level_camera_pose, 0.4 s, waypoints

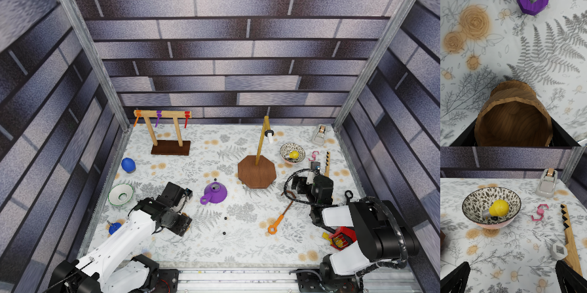R 367 817 500, 10 40 91, 99 -4 -9, 94. L -155 827 302, 14 96 23, 86 0 -50, 68. Camera 893, 0 78 63, 100 0 0
R592704375510540591599496491094 L461707326514596523586500450068

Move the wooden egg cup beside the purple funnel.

L462695344513597523586500448028
